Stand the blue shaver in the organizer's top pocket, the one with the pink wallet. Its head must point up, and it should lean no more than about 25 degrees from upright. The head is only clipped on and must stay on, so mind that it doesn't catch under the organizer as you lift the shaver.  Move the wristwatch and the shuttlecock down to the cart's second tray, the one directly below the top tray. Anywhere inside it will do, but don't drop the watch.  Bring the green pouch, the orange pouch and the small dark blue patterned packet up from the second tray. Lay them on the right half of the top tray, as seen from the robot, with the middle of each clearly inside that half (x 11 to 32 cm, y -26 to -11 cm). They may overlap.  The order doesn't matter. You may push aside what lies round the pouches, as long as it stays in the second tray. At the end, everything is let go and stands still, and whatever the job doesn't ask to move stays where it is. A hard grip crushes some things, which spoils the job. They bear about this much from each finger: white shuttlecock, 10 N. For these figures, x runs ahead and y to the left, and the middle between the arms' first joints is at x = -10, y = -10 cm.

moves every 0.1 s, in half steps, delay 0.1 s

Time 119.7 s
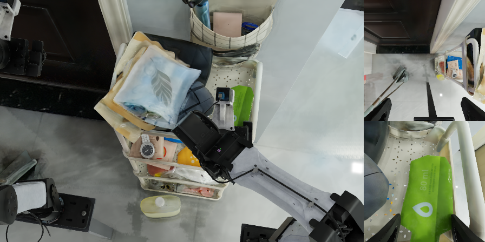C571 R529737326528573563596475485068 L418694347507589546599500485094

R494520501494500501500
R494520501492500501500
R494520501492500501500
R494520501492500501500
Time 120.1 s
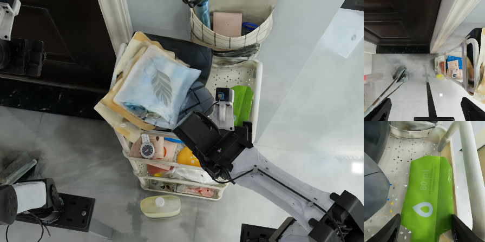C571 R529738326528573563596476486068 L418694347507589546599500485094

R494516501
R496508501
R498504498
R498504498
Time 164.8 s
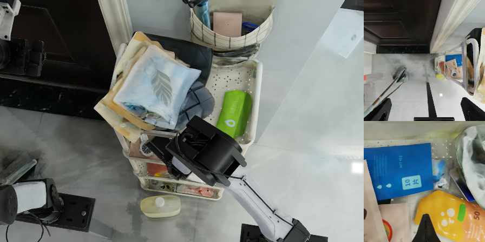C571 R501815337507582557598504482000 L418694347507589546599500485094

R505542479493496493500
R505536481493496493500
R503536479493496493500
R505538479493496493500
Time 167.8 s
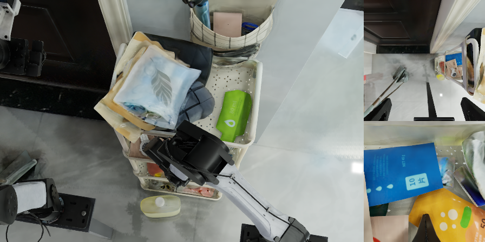C571 R500820341509571569599503484000 L418694347507589546599500485094

R522512523513500490500
R523510515507500491500
R525510506501500492500
R527512502497502492500
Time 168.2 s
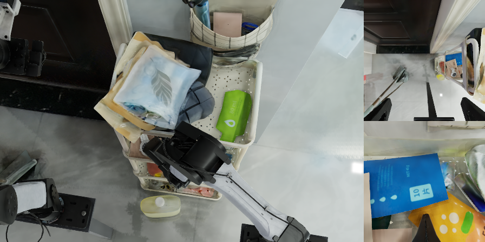C571 R499820345509565576599503486000 L418694347507589546599500485094

R526512500495502493500
R525500502495502493500
R523488506497502492500
R523476506497502492500
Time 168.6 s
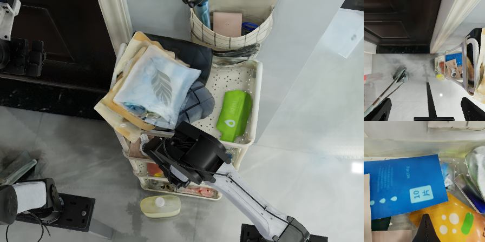C571 R499820345509564576599503486000 L418694347507589546599500485094

R519464507497502494500
R517454507497502494500
R510444513
R499446516
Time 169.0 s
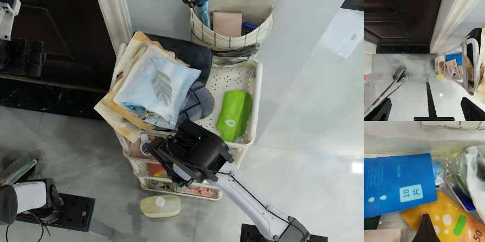C571 R503820344512567573599498486000 L418694347507589546599500485094

R488446524509502505500
R501450508507504507500
R521454491503506508500
R535454476502506510500
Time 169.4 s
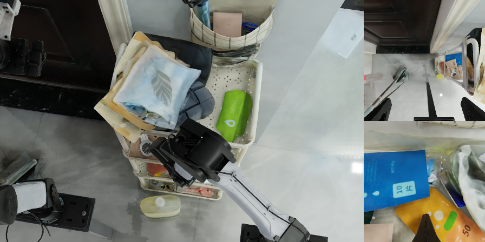C571 R506819341514569571599494486000 L418694347507589546599500485094

R529452481504508514500
R517450493507508517500
R505452503509508517500
R501456504509506517500
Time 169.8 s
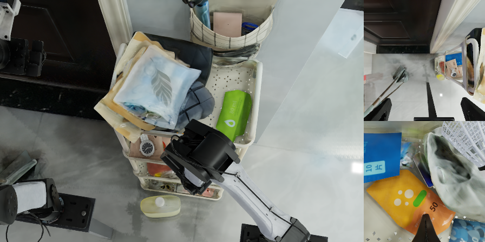C571 R515819333516573566599492485000 L418694347507589546599500485094

R494458511510506515500
R492460513510504515500
R492462515510504513500
R494462513508504513500
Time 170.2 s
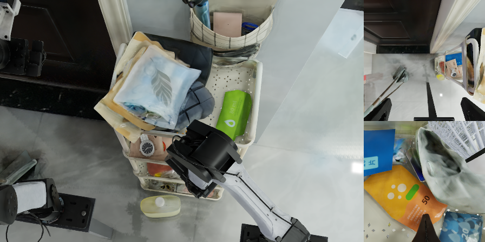C571 R517818331515575565599494484000 L418694347507589546599500485094

R496462513508506511500
R496462511508506511500
R496462511510506511500
R494464513510504511500
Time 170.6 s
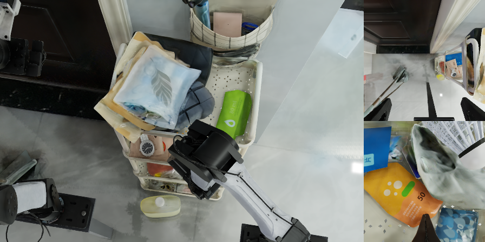C571 R518818329514576564599495484000 L418694347507589546599500485094

R491464518509504509500
R487466520509504509500
R487466520509504509500
R487466520509504509500
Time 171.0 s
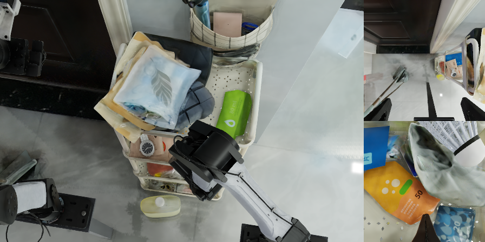C571 R519818329514576564599496484000 L418694347507589546599500485094

R487466520509504509500
R487468522509504507500
R491478518509504505500
R496488511506502501500
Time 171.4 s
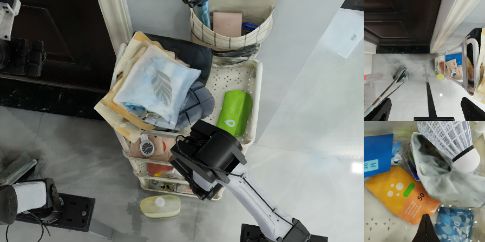C571 R518815330512575565598499483000 L418694347507589546599500485094

R501496506
R501496506
R501496504
R501496504
R501498504
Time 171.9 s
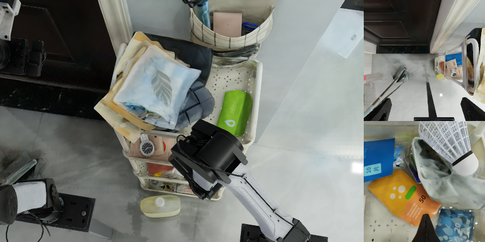C571 R518814330513574566598499482000 L418694347507589546599500485094

hold
hold
hold
hold
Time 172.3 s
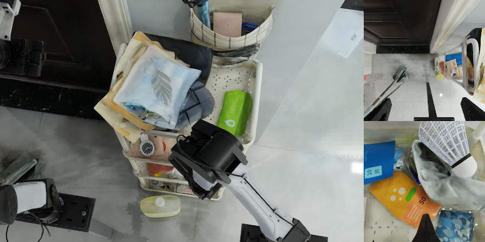C571 R518813331513573567598500482000 L418694347507589546599500485094

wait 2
R507514505
R513522508502502500500
R520530509
R520538501
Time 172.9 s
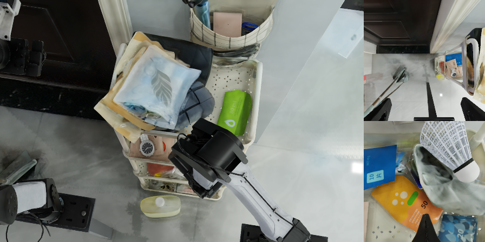C571 R518814333512572568598501481000 L418694347507589546599500485094

R518534497
R510530496
R507526495
R509526491
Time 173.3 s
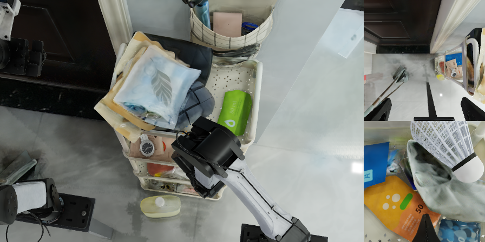C571 R520817334513572569598501480000 L418694347507589546599500485094

R510528488493498497500
R510528486493498497500
R510524486493498497500
R510522486493498497500
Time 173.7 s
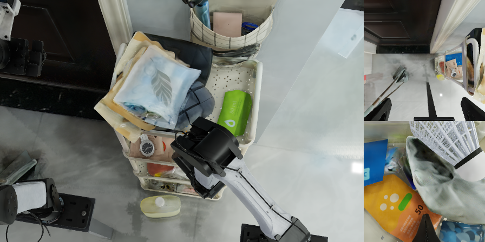C571 R520819334513572569598501480000 L418694347507589546599500485094

R510518486493498497500
R508518487493498497500
R508518487493498497500
R508518487493498497500
R508516489493498497500
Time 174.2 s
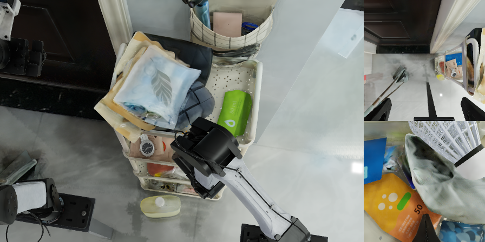C571 R520820334513572568598501480000 L418694347507589546599500485094

R506514489493498497500
R506512489493498497500
R506512489493498497500
R506512489493498497500
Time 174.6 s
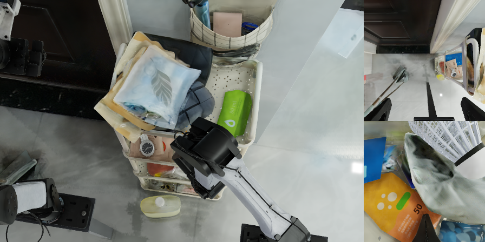C571 R520820334513572569598501481000 L418694347507589546599500485094

R506512489493498497500
R506510489494498499500
R505510491
R505510491
R507510491
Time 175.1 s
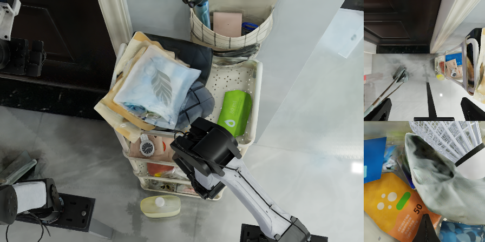C571 R520820334513571569598501481000 L418694347507589546599500485094

R507510491
R507508491
R507508491
R506508489
R506508489
R505508491
R503508493
R503508493
R505508491
R500508486488500500500
R495510483482498501500
R488512474472496504500
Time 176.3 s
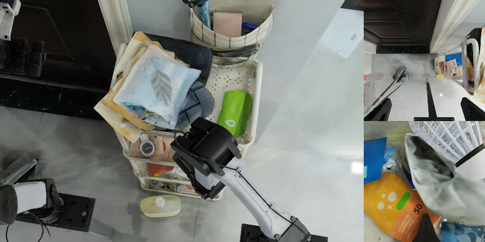C571 R520820334513571569598501481000 L418694347507589546599500485094

R479512467462496506500
R473512460459494508500
R468512452457494509500
R466512449457494511500
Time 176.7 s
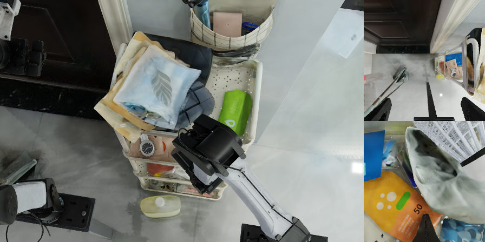C571 R519820333513577562598499481000 L418694347507589546599500485094

R465512447455494511500
R468512448457494511500
R468512450461494510500
R475512455467496509500
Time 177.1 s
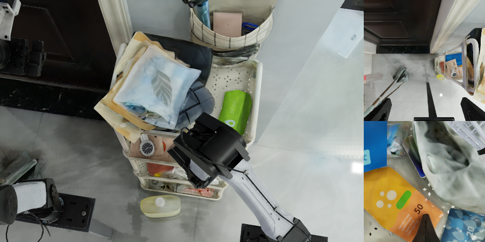C571 R516820330511585552598499482000 L418694347507589546599500485094

R480510461473496508500
R482510464477496508500
R483510466477496510500
R486498476481498507500
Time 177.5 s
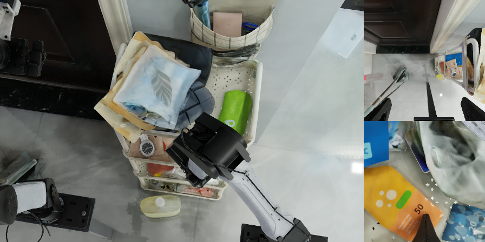C571 R515820329510587549598498482000 L418694347507589546599500485094

R487486484485498506500
R488474486485498506500
R491462491489500506500
R492452501493500505500
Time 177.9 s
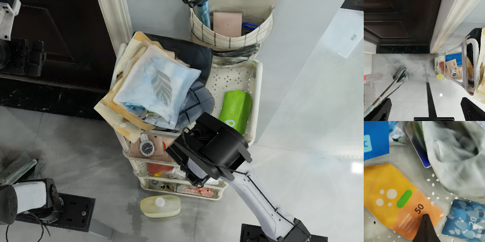C571 R514820327509589544599498484000 L418694347507589546599500485094

R500500500500500500500
R500500500
R497502505
R497500505
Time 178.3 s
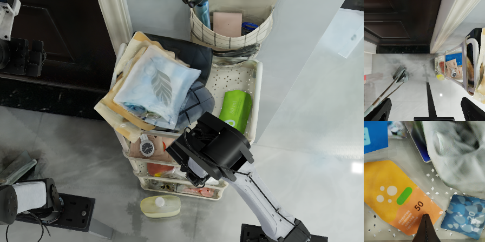C571 R514820326508590542599498484000 L418694347507589546599500485094

R499500504
hold
R499494504508504501500
R499486506514508502500
R504482514526512500500
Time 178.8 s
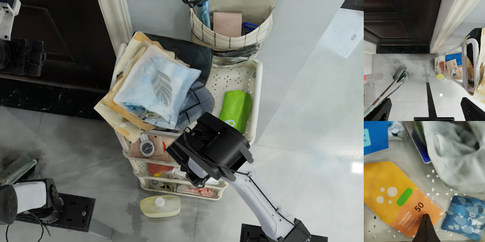C571 R514820326508590542599499484000 L418694347507589546599500485094

R512476522534516497500
R508476523532512495500
R506474525532512495500
R506474527530510495500
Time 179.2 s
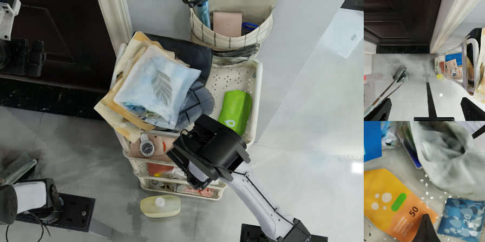C571 R516820327512586549598499479000 L418694347507589546599500485094

R507474529532510495500
R505472532532510497500
R503470532534510497500
R501470532532510497500
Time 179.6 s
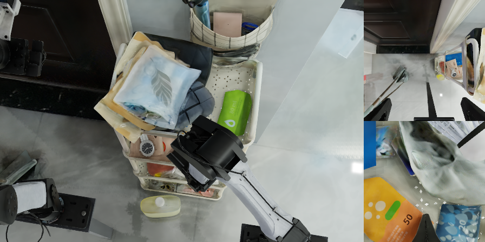C571 R519820329517581556597497475000 L418694347507589546599500485094

R496470527528508500500
R494470523522506501500
R489470520519504503500
R487472518517504503500
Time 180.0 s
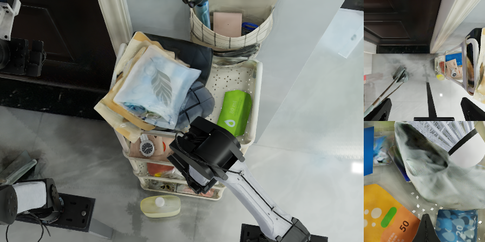C571 R520820331520577560596497473000 L418694347507589546599500485094

R487472518517504503500
R487472518517504503500
R489474518515504504500
R492478515512502502500
